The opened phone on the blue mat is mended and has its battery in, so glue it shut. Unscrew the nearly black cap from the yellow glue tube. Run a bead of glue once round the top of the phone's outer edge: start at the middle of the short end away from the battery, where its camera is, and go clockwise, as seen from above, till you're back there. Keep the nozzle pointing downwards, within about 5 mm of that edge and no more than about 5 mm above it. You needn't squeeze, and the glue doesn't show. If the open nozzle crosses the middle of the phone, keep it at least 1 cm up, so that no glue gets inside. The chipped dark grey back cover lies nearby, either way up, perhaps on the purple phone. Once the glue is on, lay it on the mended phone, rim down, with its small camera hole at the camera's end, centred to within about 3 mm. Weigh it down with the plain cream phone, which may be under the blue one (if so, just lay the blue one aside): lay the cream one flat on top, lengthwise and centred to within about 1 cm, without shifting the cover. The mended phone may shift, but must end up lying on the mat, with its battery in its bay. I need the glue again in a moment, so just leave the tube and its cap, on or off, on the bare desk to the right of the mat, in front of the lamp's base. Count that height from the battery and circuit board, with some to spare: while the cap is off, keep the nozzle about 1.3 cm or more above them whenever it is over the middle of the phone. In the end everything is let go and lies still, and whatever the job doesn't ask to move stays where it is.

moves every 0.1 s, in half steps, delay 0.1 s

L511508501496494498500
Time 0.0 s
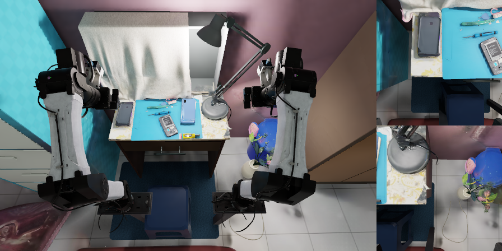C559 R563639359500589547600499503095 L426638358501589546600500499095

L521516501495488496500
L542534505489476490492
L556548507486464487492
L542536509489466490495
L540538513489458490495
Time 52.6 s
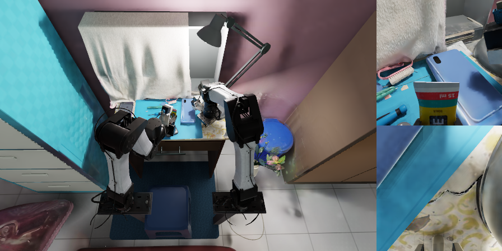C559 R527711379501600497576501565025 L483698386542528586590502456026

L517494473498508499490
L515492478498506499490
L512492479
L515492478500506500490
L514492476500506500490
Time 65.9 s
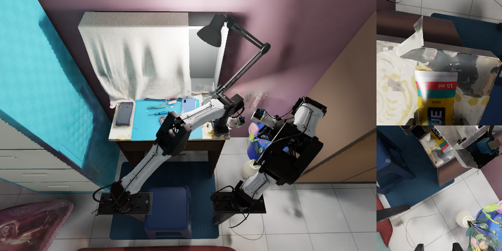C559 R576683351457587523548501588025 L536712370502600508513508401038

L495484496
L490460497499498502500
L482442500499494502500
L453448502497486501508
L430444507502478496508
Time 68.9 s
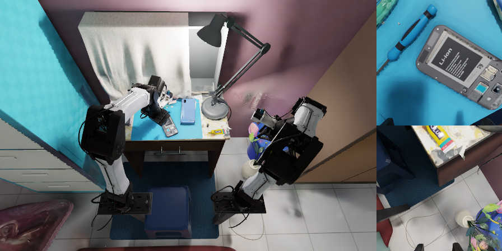C559 R576683351457587523548501588025 L465696378505598519580507441075

L444474515510476494505
L443476513511476492505
L429474515509472491500
L440474514510478494500
L444474515510478494505
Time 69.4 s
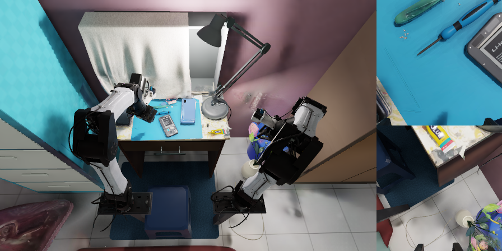C559 R576683351457587523548501588025 L450694380505597522590506456079

L442472514510478494505
L429472515511472492500
L442472514510476494500
L443470517512478494505
L444468520512478494505
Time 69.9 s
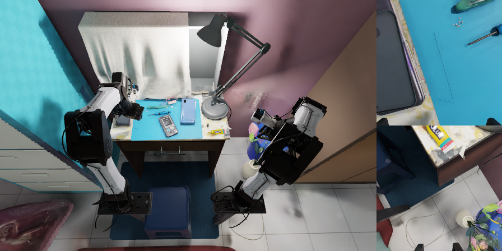C559 R576683351457587523548501588025 L435693382504597524596503472084

L436466523512476493500
L441466525513478495500
L456478528512482497500
L472490526511486496500
L474498527508488497500
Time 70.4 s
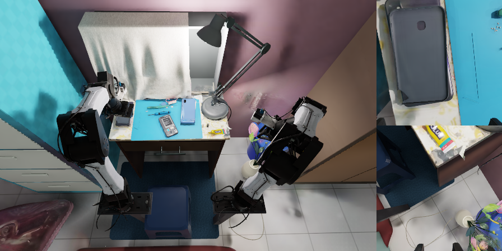C559 R576683351457587523548501588025 L423691383503596527599501486088

L475504526506488496500
L477506525505490498500
L486504524505492498500
L493504523507496499500
L496508522507496499500
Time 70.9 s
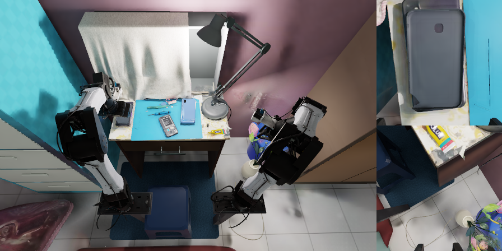C559 R576683351457587523548501588025 L419693384503596529600500491088

L497512521505496498500
L497516516
L499516511
L499510506
L500506504
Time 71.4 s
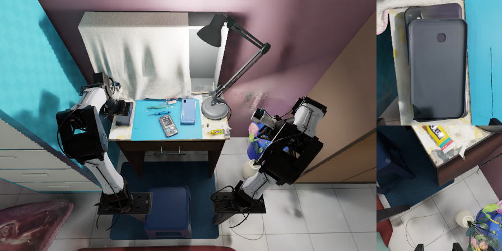C559 R576683351457587523548501588025 L418694387503595531600500491088

L500506504
L500506504
L500506504
L500506504
L500506504
L501506503
L501504503
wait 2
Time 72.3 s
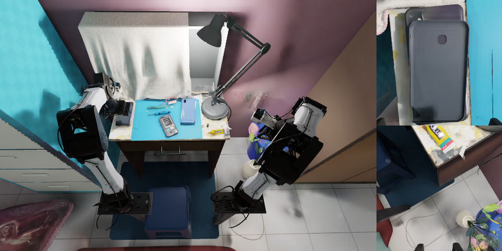C559 R576683351457587523548501588025 L418695387503595531600500492088

hold
L502510505500502500500
L503518512
L503532517500504500500
L504534520
L506530520
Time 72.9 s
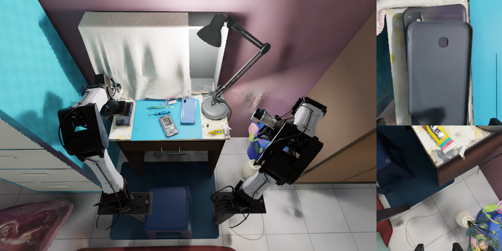C559 R576683351457587523548501588025 L418699389503595530600499493088

L507524514504506502500
L506520510504504502500
L505516507
L505516507
L505516504
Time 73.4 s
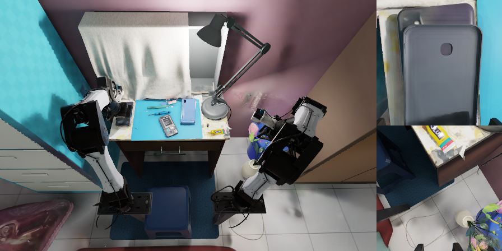C559 R576683351457587523548501588025 L418704390503595531600499493088

L505518503
L505516503
L505514503
L505508503
L505504503
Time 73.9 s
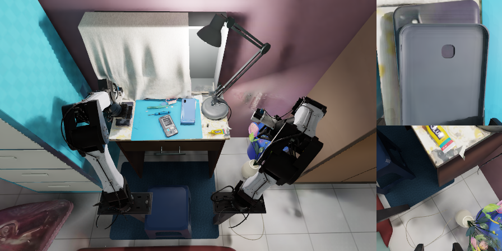C559 R576683351457587523548501588025 L418707390503595531600499493088

L505502503
L506502501
L506502501
L506502501
L506502501
L506502501
L507502499
L506502501
L504500500
hold
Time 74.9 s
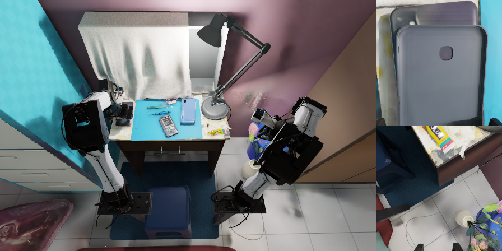C559 R576683351457587523548501588025 L418707391503595532600499492088

hold
L503500499499502502495
L503500499499502502495
L503500499499502502495
L501500498499502502495
L501500498499502502495
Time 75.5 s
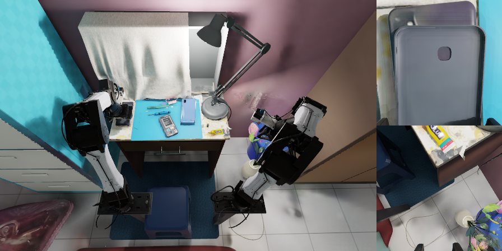C559 R576683351457587523548501588025 L418707391503595532600499492083

L499500497499502502495
L498500499499502502495
L498500499499502502495
L498500499499502502495
L499500497499500502495
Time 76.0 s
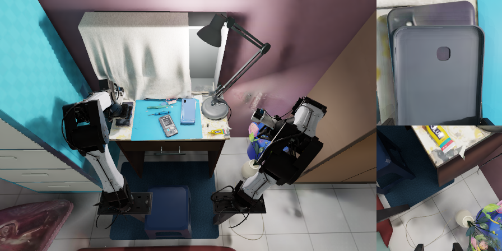C559 R576683351457587523548501588025 L419707391503595532600500491073

L499500497499500502495
L498500499500500500495
L498500499500500500495
L499502497499500502495
L501500498499500502508
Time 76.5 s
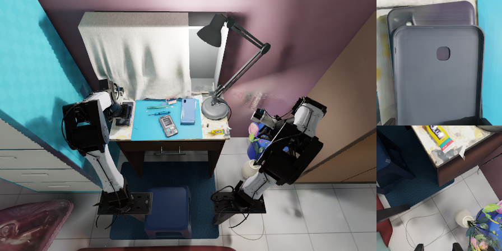C559 R576683351457587523548501588025 L419707391503595532600500491070

hold
hold
hold
R482496505504498506509 L498484499
R466494510509494513509 L498466499
R439488517517490524513 L501440498
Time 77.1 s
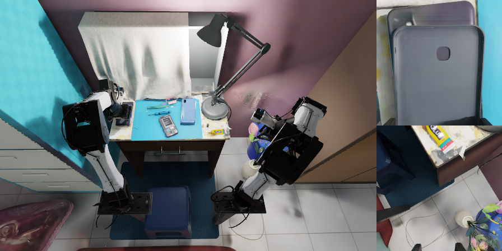C559 R576683351456587523548501588031 L419707391503595531600500491070

R415484521522486533509 L500414500
R423486518519486529505 L498412504
R419478521525486532509 L519408498500496496500
R417474525528486533509 L540410486492492489500
R427478518524486529505 L543426485490492489500
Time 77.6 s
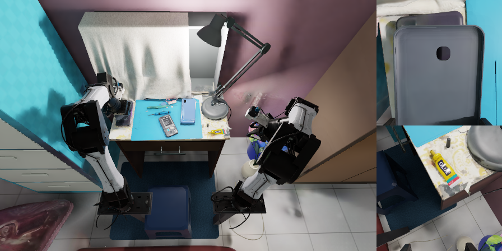C559 R564681355441576527543501590048 L420698391504596528600498491070

R426474520526486528509 L557432478486486482500
R428474521526488528509 L566440469482482478500
R425476517526488530505 L571440467480480477500
R422474520527488531509 L579438469478480476500
R423470521528488533509 L583444464474478475500
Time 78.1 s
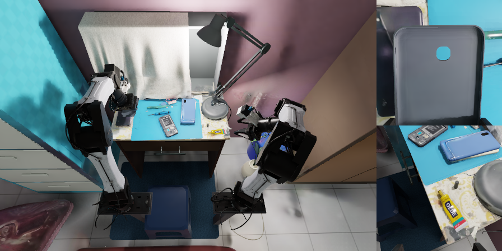C559 R551679359426561529535498594061 L432689389511597519599489497070

R426470520528488533505 L579450465473478474500
R423468523529488536509 L581458461470476470500
R417470525528488538509 L582462459466474468500
R430474522524490534505 L566468463471476473500
R427470523525490536509 L560468467475474468500
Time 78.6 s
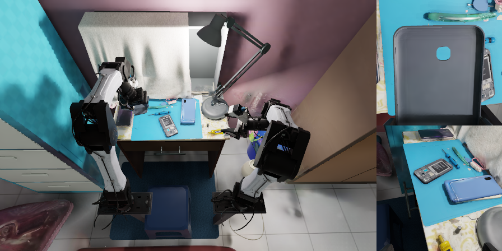C559 R536676362414542528527490596075 L447681385524597508596475510070

R425466526528490540509 L554470470477470465500
R437470521522492533505 L542472478482474469500
R431462525527488535510 L544470481484472468500
R430452531531488537509 L551468482484470464500
R440456524528490533505 L544470483488474470500
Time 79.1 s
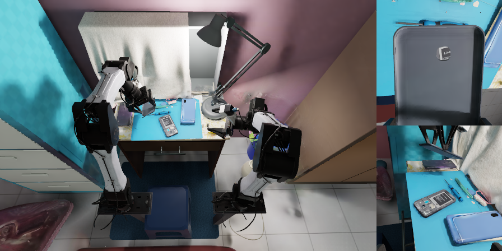C559 R522675366406522526524486596091 L456679382539592503588462528070

R440450524530488530500 L547466480485472466500
R439446522532486531500 L553456481485472462500
R447452514527488526500 L563448479481470456500
R454458503523488522500 L567444476479470455500
R463458494521490517500 L568442477476470453500
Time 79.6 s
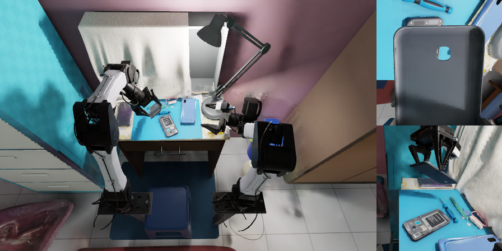C559 R516674371404509526524483596093 L463678379554584500575452545070

R473458487521492512500 L568442477474470452500
R483460485519496507500 L568440479471472453500
R490466489516498503500 L566440478470476452500
R494478490513500502500 L568438479467478453500
R494484490510500503500 L567438476462480453500
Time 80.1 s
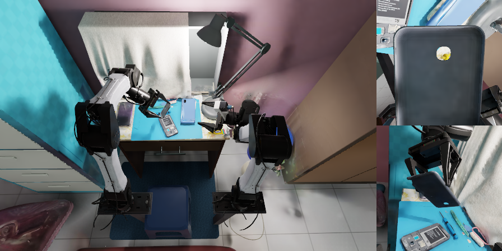C559 R512670371402501522521479595093 L476674376574567497551446567070

R494488490508500502500 L565438476462482453500
R495492493506500501500 L564438477460484454500
R495498493 L562438476457488455500
R494498495 L559438479458490458500
R494498495 L544446483467494467500
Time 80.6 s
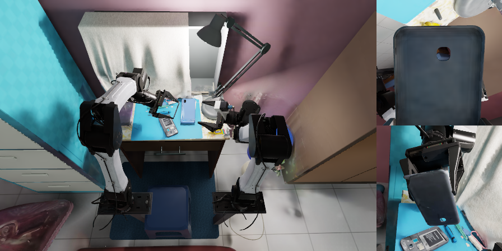C559 R512668371402500521521477595093 L488669373588547492532455583070

R494498495 L535456483468496469500
R494498495 L528460487471496473500
R495498496 L528464487470498475500
R495498496 L526470488473498478500
R495498496 L520472490478498481500
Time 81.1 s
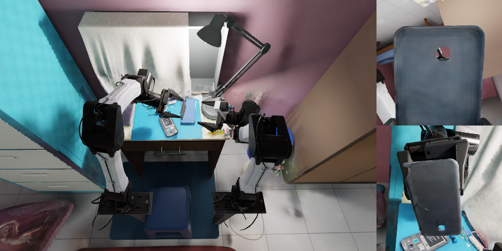C559 R512668371402500521520477595093 L494665372593535488525463590070

R497498496 L518476491477498483500
R497498496 L516474490480500482500
R497498496 L518470491480500482500
R497498496 L516472490482500482500
R497498496 L511476492485500486500
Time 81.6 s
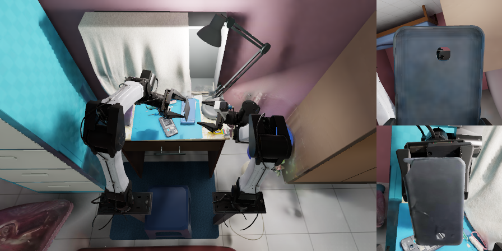C559 R512668371402500521520476595093 L498664371595526486522472593070

R497498496 L505474494490500489500
R497498496 L503472495494500490500
L502474492495500491500
R499496502 L500476491495500491500
R499496502 L501476489495502491500
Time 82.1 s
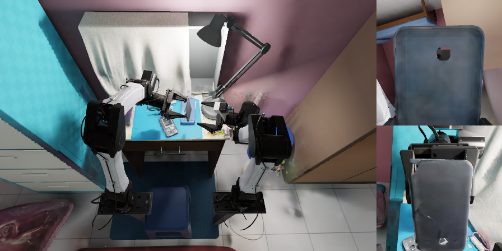C559 R511668370402500521520476595093 L499664371596524486520475595070

L501472489497502492500
L500472491497502492500
L500472491497502492500
L500470491497502492500
L500470491497502492500
L502472492498502490500
L501470494500502491500
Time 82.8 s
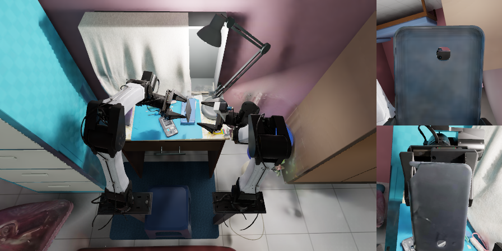C559 R511668370402500521520475595093 L499664371596523486520476595070

L501472494498502490500
L502472492497502492500
L500472491497502492500
L501472494497502492500
L501472494497502492500
L501472494499500493500
L501472494500500491500
L501472494499502493500
L500472491499502493500
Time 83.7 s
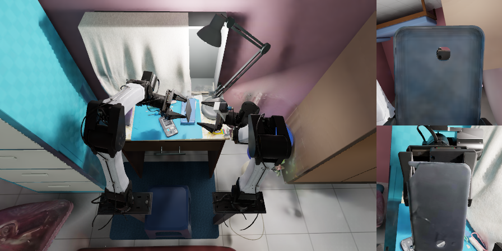C559 R511668370402500521521475595093 L499664371596523486520476595070

L500470491497502492500
L499470493499502493500
L499470493499502493500
L501468494500502491500
L501468494500502491500
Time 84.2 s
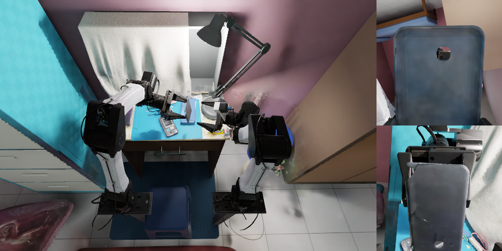C559 R511668370402500521521475595093 L499665370596523485520476595070

L500468496500502491500
L501468494500502491500
R496504500 L501484498500500496500
R492506503 L499500502500500500500
R482514505497502501500
R476520508
R473522516
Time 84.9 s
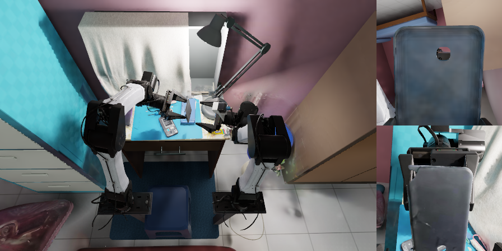C559 R509668370402500520520475595093 L499665371596523486520475595070

R471524524501504503500 L499498497
R472518526504504502500 L499496497
R474510527508506502500 L499496497
R483498525511506501500 L499496497
R485498522509504500500 L501496498
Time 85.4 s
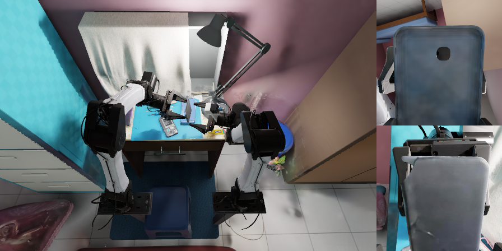C559 R503672371402499521520477595093 L499665371596524485520475595070

R488504521506504501500 L501496498
R484506519504502500500 L499496497
R487510518 L499496497
R487508518503502499500 L499496497
R493510519 L499496497
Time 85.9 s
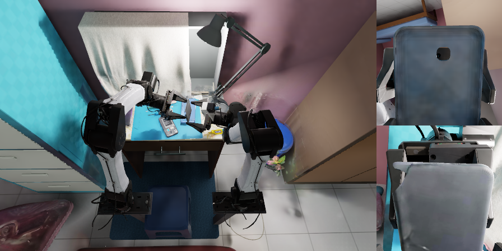C559 R500671372402499521521476595093 L499665371596524485520475595070

R497510516 L499496497
R499512511499504497500 L499496497
R500514504 L500496500
R501512503 L500496500
R501508503 L500496500
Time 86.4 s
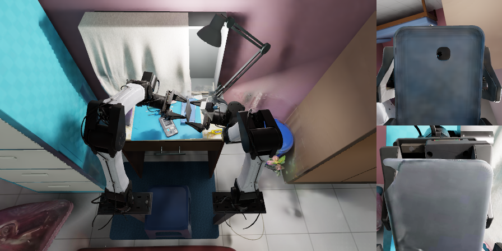C559 R499672373402500522522478595093 L499665371596524485520475595070

R501506503 L500496500
R501504503 L500496500
R501504503 L500496500
R501504503 L500496500
R501504503 L500496500
R501504503 L500496500
R499504502 L500496500
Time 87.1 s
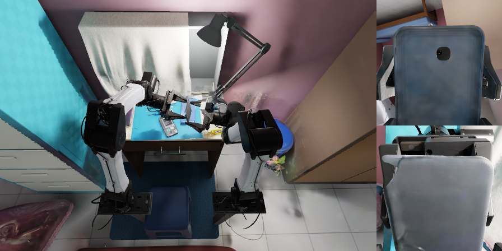C559 R499672373403500522522478595093 L499665370596524485520476595070

R500504500 L500494500
L500494500
R500504500 L500494500
L500494500
R500504500 L502494501
